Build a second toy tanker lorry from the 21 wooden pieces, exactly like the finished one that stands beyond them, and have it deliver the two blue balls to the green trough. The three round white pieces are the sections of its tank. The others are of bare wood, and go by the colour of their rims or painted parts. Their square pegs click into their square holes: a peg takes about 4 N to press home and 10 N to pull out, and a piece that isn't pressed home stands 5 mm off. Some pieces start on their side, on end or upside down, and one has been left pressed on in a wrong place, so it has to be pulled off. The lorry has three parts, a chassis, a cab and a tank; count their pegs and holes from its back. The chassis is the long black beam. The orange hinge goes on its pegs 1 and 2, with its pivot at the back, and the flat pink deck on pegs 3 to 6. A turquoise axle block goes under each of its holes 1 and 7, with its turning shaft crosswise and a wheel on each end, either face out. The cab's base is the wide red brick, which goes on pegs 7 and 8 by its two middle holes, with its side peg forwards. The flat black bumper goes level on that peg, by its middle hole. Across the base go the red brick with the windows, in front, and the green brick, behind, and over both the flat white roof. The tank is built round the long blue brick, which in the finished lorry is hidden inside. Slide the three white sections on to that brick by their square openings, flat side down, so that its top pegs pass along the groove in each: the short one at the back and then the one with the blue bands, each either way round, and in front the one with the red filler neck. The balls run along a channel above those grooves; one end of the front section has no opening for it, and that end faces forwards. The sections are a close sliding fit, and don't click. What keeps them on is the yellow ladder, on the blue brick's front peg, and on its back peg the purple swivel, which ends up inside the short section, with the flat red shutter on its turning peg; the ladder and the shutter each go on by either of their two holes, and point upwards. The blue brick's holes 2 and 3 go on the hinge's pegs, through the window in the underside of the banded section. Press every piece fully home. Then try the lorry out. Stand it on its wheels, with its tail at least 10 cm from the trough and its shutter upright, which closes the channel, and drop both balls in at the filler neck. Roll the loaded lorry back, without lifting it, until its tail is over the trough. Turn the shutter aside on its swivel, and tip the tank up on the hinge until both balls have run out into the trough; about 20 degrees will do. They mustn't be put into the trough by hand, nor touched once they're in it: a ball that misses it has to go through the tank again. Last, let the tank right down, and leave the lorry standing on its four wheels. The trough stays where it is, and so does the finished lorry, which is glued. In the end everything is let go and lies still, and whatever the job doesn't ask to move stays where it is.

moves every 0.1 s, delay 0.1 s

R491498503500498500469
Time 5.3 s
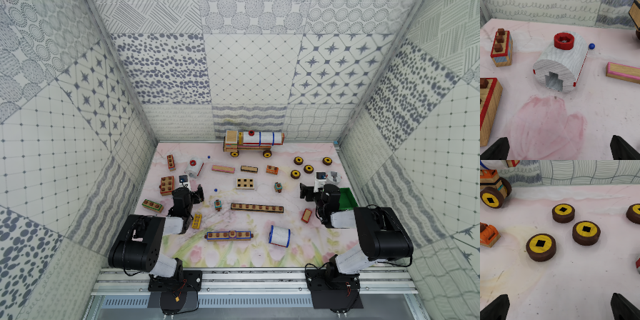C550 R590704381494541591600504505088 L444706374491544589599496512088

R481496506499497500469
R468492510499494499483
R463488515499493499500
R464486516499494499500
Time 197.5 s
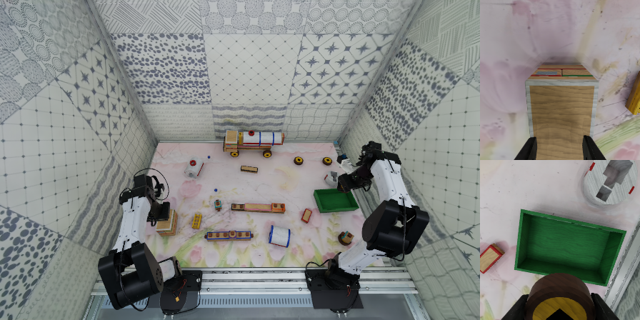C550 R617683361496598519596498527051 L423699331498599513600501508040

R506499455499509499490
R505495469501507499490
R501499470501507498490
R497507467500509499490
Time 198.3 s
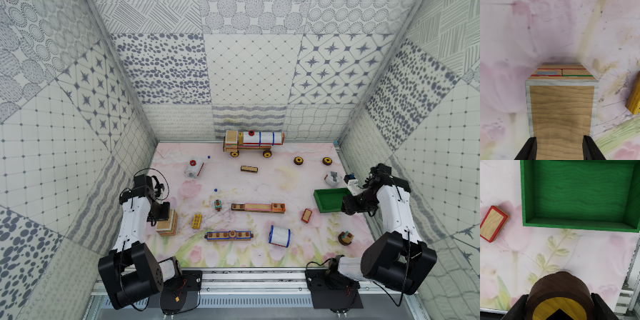C550 R615687339497598518599500512051 L423699331498599513600501508040

R492516478500509498490
R501509478501508497490
R510504479502506497490
R516506472501504497490
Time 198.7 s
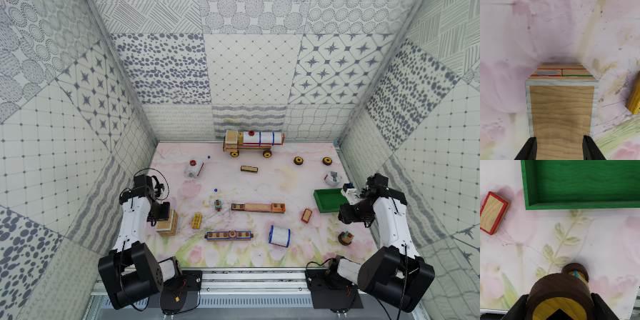C550 R613692331498599517600502505051 L423699331498599513600501508040

R517508470501501497490
R514508472501498497490
R508506480501495498490
R505508489501494499490
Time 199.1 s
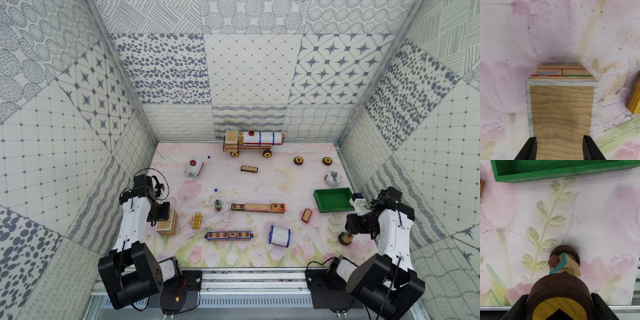C550 R618694322501599517600500498051 L423699331498599513600501508040

R502511494500494499490
R501513496500495499490
R502511498501497499490
R504508500502498498490
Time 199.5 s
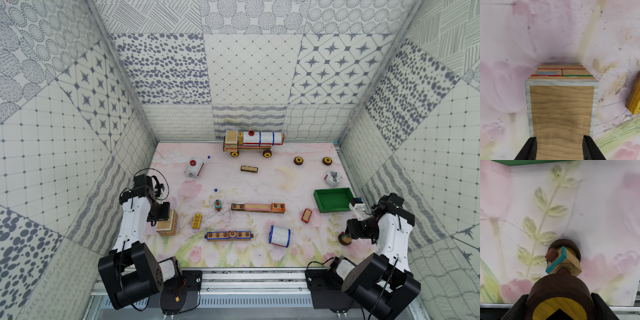C550 R618698319499599516600501501051 L423699331498599513600501508040

R504507502502498498490
R503508502502498498490
R503508502502499498490
R503507501
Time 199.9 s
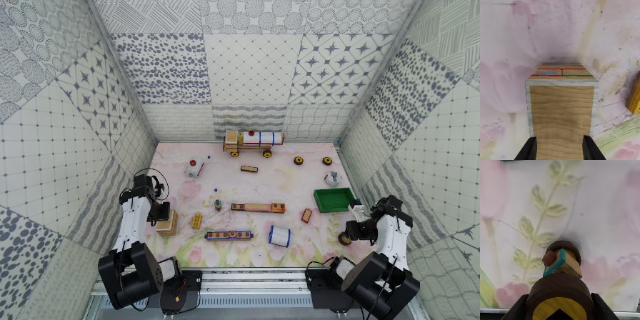C550 R618701319500599516600500502051 L423699331498599513600501508040

R503503502
R503501502
R503500501
R502500500
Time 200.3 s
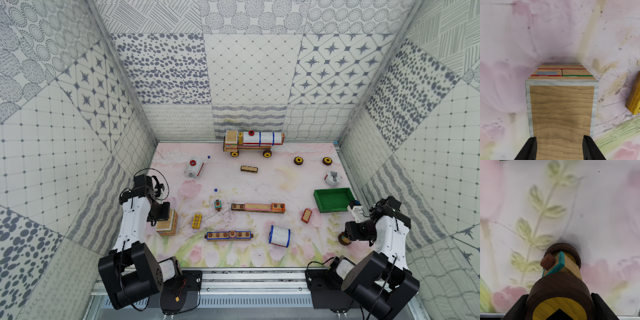C550 R619702319500599517600500502051 L423699331498599513600501508040

hold
hold
R501500501502499498490
R501501502503499498490
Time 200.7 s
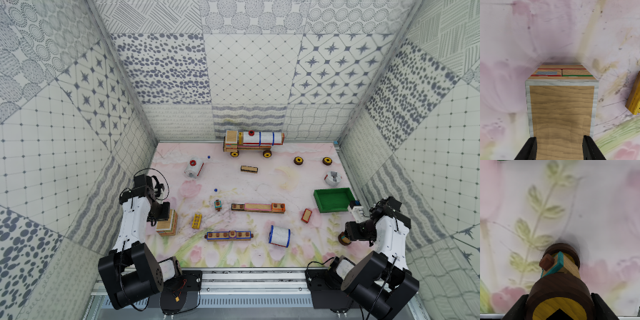C550 R619703319501598517600499502051 L423699331498599513600501508040

R500501502
R500501502
R500502501500500500490
R500503500499500501490
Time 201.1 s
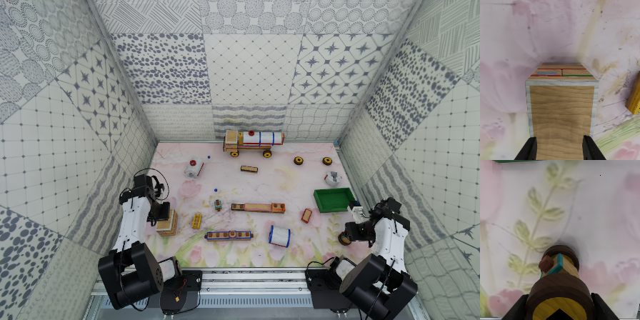C550 R619703319502598520600498502051 L423699331498599513600501508040

R500503500
R499504500498500502490
R499505499497500503490
R499505499497500503490
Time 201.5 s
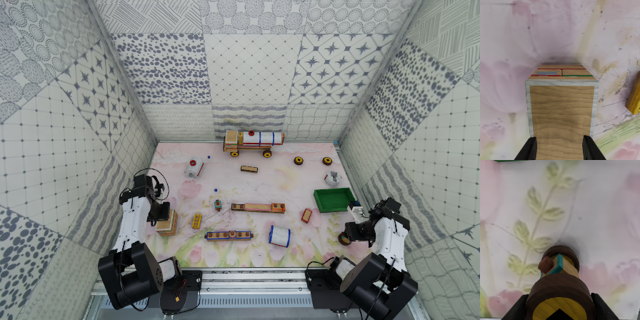C550 R619703319501598519600498502051 L423699331498599513600501508040

R499504499498500502490
R500502499
hold
hold
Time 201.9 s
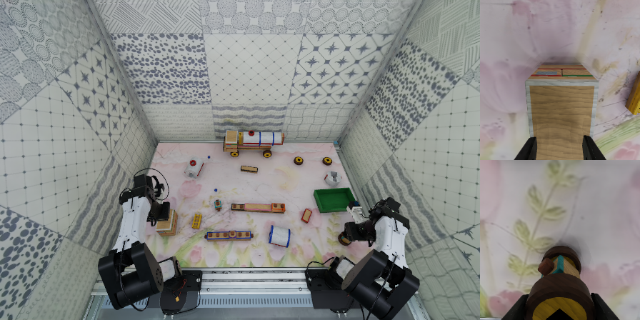C550 R619704319500598517600500503051 L423699331498599513600501508040

R500505499
R500508499500499499490
R500510499
R501508499
R500508497
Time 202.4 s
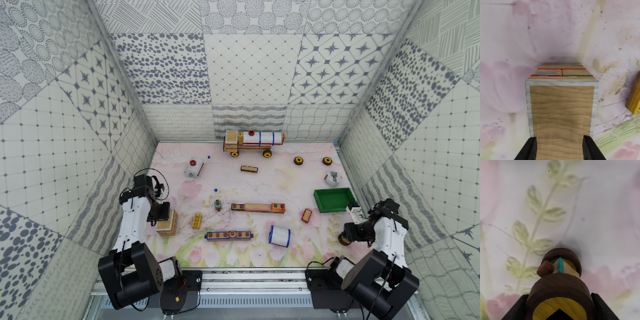C550 R619706319500598518600500503051 L423699331498599513600501508040

R500508496498500500490
R500506497
R500506497
R500504498
R500501499499500499490
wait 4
R501501499
R501501498
R501501499
R501501499
hold
hold
R501500500500500500526
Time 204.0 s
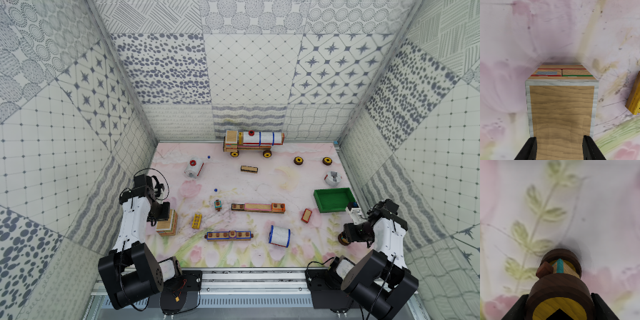C550 R619706319500598519600499503051 L423699331498599513600501508040

R501500500500500500526
R501500500500500500523
R500498502
R500498502
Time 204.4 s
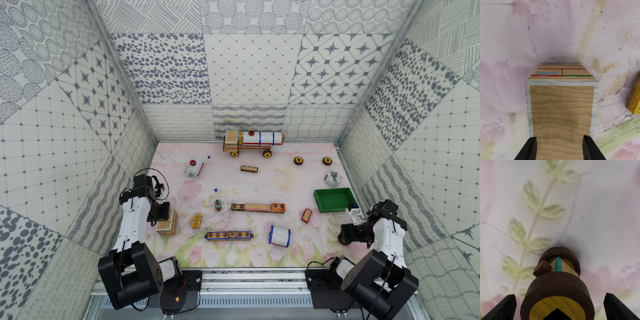C550 R619707319501598518600498503076 L423699331498599513600501508040

R500498502
R500498502
R500498502
R500498502
R500498502
R500498502
R500498502
R500498502
R500498502
R500498501
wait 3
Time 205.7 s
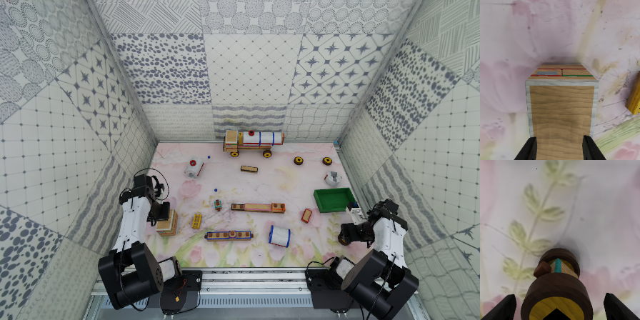C550 R619707319501598518600498503076 L423699331498599513600501508040

hold
R501492500502500498500 L505497507500501501494
R501485499504500496500 L510494514500501501494
R501480498505500495500 L515488526500502501500
R500481496505500496500 L518483533500502500500
R499486495503501498500 L517482532
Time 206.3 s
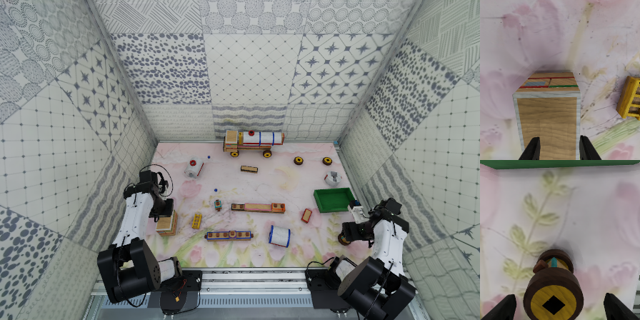C550 R620701320506597525600493503076 L427696338499599513600501503034

R498493495 L518484530500500500500
R497497496 L520487529499500501500
R498500496 L522487531499501501500
R499500497 L515491522
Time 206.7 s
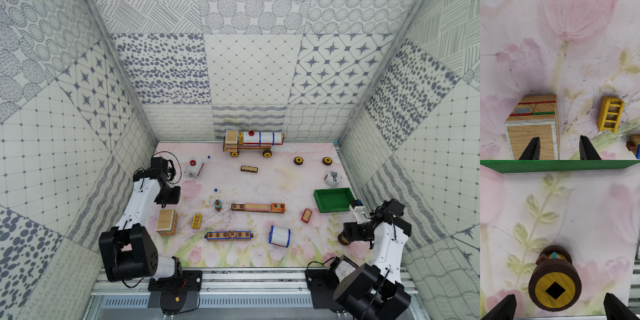C550 R620699319507596525600493502076 L433692348499599514600501500034

R500500498 L516493521499500501500
L520495523498500501500
L526495531499502501500
L519497523
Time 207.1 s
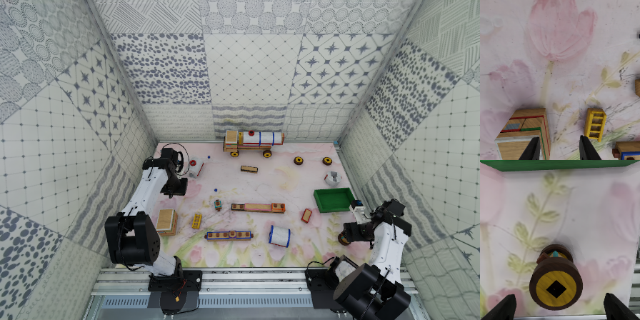C550 R619699319506597525600493502076 L439690357500599514600501497034

L519500520499500501500
L523503521499501501500
L530505528500502501500
L523505520
